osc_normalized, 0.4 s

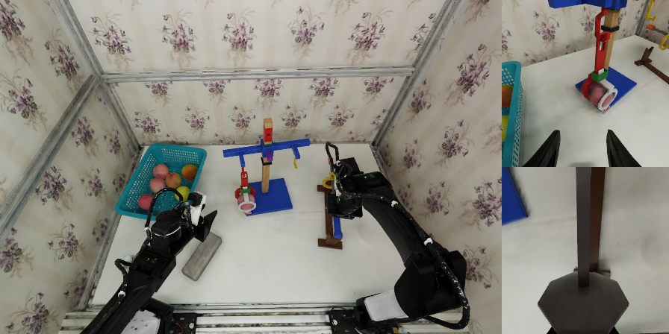R 295 -252 157, 20 2 -98, -13 -99 -5, 20. L 290 166 203, 81 -48 -35, -51 -86 0, 45. Camera -113 27 923, 63 0 -78, -2 -100 -1

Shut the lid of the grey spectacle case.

[0.020, -0.010, -0.279, 0.012, 0.016, -0.019, 0.82, 0.000, 0.000, 0.000, 0.000, 0.000, 0.000, 0.08]
